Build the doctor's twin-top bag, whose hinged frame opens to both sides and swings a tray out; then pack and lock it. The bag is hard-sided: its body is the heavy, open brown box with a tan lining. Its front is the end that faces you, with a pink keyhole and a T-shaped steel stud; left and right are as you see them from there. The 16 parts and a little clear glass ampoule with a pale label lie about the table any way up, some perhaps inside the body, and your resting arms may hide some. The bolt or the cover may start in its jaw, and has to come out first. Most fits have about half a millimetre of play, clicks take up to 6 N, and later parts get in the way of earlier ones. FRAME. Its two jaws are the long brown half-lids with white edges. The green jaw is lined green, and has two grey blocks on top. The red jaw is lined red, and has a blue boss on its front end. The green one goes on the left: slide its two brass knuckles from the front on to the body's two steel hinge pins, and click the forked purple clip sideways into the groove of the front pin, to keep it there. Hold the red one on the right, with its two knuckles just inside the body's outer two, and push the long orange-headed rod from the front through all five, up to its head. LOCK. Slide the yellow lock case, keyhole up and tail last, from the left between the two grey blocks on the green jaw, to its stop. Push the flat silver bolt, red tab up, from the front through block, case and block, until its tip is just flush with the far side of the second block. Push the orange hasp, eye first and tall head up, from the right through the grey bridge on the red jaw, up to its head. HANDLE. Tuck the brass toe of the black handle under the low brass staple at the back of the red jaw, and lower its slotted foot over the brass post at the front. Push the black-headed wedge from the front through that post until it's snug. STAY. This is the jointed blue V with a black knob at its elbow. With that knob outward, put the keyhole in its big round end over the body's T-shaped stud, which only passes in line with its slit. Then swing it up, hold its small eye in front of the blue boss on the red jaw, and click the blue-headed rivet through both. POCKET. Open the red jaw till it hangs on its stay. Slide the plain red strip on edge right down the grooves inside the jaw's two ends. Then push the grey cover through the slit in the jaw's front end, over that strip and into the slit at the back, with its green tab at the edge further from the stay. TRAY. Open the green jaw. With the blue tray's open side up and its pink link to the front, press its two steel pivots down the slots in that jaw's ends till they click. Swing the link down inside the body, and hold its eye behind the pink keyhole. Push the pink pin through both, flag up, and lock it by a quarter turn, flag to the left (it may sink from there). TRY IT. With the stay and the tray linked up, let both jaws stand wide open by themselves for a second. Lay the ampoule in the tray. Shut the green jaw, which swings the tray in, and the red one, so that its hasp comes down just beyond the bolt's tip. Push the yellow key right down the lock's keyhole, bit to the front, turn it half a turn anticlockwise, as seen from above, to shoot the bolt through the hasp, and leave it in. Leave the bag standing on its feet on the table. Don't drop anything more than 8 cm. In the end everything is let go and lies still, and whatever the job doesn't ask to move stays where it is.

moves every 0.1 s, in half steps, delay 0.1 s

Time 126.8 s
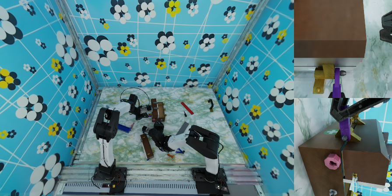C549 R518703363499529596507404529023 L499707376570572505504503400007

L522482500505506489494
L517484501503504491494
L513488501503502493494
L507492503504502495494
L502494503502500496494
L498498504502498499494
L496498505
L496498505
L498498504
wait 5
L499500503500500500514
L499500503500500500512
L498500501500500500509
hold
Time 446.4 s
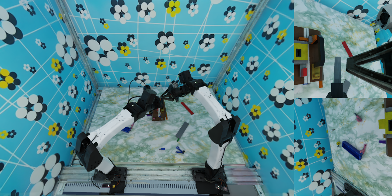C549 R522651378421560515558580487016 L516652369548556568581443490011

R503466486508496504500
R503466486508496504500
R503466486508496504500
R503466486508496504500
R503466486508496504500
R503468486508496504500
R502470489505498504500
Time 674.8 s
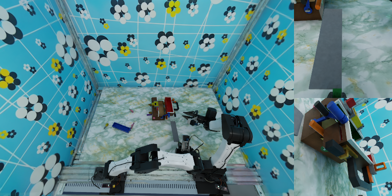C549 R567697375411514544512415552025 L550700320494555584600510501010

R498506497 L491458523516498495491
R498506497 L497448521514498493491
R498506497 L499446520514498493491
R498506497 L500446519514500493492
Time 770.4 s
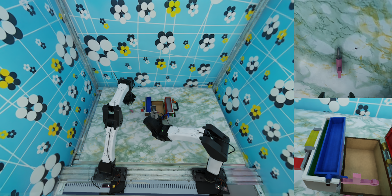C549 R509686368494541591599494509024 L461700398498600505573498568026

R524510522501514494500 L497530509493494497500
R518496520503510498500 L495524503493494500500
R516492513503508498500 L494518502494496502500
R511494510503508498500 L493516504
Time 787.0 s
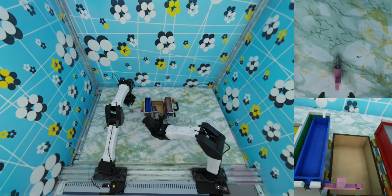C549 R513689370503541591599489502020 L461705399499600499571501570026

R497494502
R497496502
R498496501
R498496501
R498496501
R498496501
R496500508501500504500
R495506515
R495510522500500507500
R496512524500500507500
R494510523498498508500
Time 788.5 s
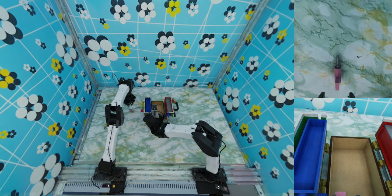C549 R513692375504540592600491500020 L461705399499600499571501570026

R489506517498496504500
R490504511498496504500
R491502508498496504500
R492502503498494504500
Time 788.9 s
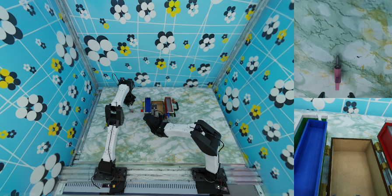C549 R513692377503539592600492500020 L461705399499600499571501570026

R491502501498494504500
R491502501498496504500
R493504500
R493504500
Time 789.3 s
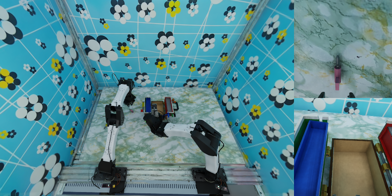C549 R513692377503539592600492500020 L461705399499600499571501570026

R493504500
R493504500
R493504500
R493504500
R496502501
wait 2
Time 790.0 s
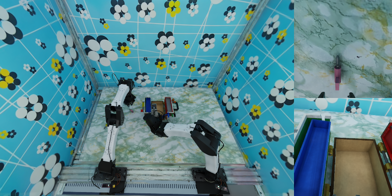C549 R512692377501540592600493502020 L461705399499600499571501570026

hold
hold
R503500501500500500495
R501500502500500500495
R500500500500500500494
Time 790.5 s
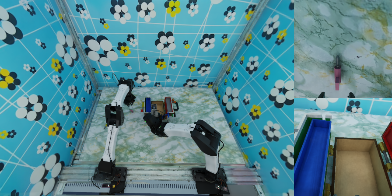C549 R512692377501540591600493502017 L461705399499600499571501570026

R500500500500500500494
R500500500500500500495
R500500500500500500495
R500500500500500500495
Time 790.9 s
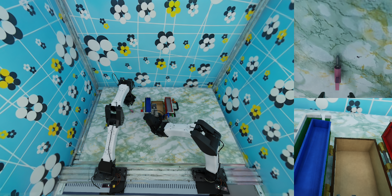C549 R512692377501540591600493502011 L461705399499600499571501570026

R500500500500500500495
R500500500500500500507
hold
hold
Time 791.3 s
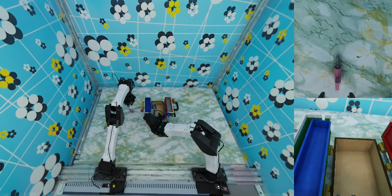C549 R512692377501540591600493502011 L461705399499600499571501570026

hold
R502500499501500504500
R503500501500500507500
R504502502499500517500
R506502501499500524500
R510502501500498536500
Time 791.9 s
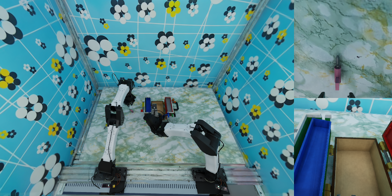C549 R512693377500541591600496502011 L461705399499600499571501570026

R513500501501500545500
R516496499501500552500
R516496499502500554500
R516494499500500555500
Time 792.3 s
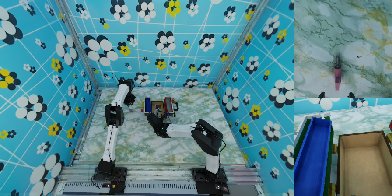C549 R512695377491540591598517502011 L461705399499600499571501570026

R516494499500500555500
R514492500500500555500
R514492500500500555500
R513490498502502554500
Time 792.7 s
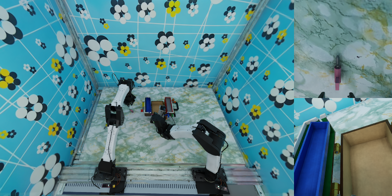C549 R513697378480538590591542502011 L461705399499600499571501570026

R512488500502502554500
R511486498502502547500
R509486499502502539500
R507486500504502531500
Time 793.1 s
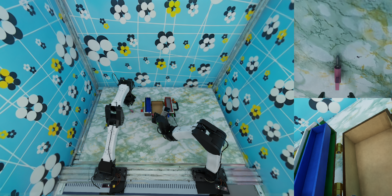C549 R514697377472533590579561501011 L461705399499600499571501570026

R504486499505502526500
R504486499505502518500
R504488499504502514500
R503488501505500511500
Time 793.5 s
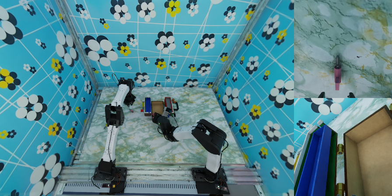C549 R514697377470531590573568501011 L461705399499600499571501570026

R503488501504500509500
R503488501505500508500
R503488501505500508500
R503488501505500508500
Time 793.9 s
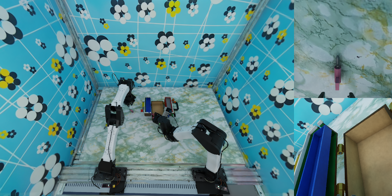C549 R514697377470531590572569501011 L461705399499600499571501570026

R503488501504500507500
R502488499504500507500
R502488499504500507500
R502488499504500507500
R502488499504500507500
R503488501504500507500
R502488499504500507500
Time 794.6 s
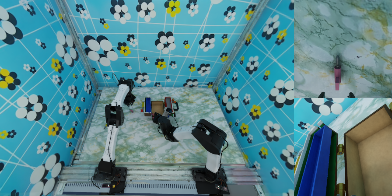C549 R515697377469530590572570501011 L461705399499600499571501570026

R500490500
R500490500
R500490500
R500490500
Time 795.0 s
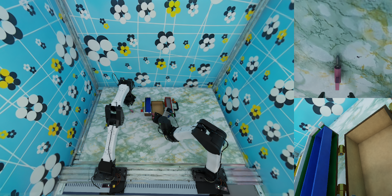C549 R515697377469530590571571501011 L461705399499600499571501570026

R500490500
R500492500
R500490500
R500492500
R500492500
R500492500
R500492500
R500494500502500506500
R501498502500500512500
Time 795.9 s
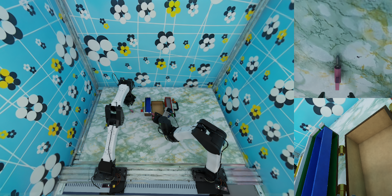C549 R515697377469529591570571501011 L461705399499600499571501570026

R501498502499500510500
R500498500500500507500
R498500501
hold
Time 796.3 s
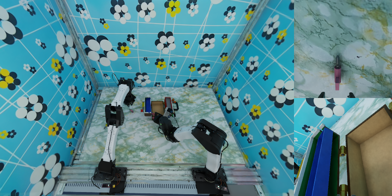C549 R515696377468528591567574501011 L461705399499600499571501570026

R498500501499500503514
R498502501499500503513
R500504500500500500508
R500510500
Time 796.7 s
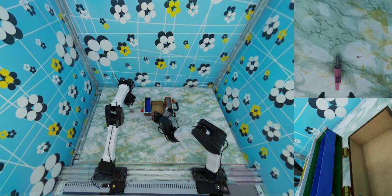C549 R515695378467526591565576502023 L461705399499600499571501570026

R502514499497500495500
R501516497496498493500
R501518497496498493500
R501518497496500493500
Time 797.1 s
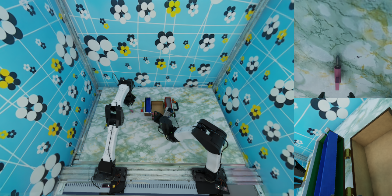C549 R515694378467525591564577502023 L461705399499600499571501570026

R502518496496500493500
R502518496496500493500
R502518496496500493500
R502518496496500493500
R502518496496500493500
R502518496496500493500
R502518496496500493500
R502518496496500493500
R503514498497500495500
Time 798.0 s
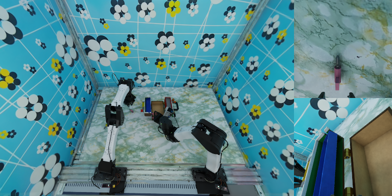C549 R515695378467525591565576502023 L461705399499600499571501570026

R502510499
R502504499
hold
hold
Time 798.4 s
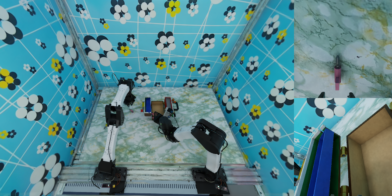C549 R515696378468527591566575501023 L461705399499600499571501570026

hold
L498510501
L495522503
L492540505502498499500
L490542511
L490528518509498496500
L490506528516498495500
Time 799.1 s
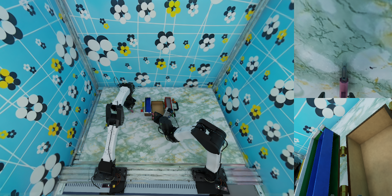C549 R515697378468527591566575501023 L460715397498600493571506570026

L490498528517498496500
L491496523514500496500
L493492522514500496500
L494484520514500496500
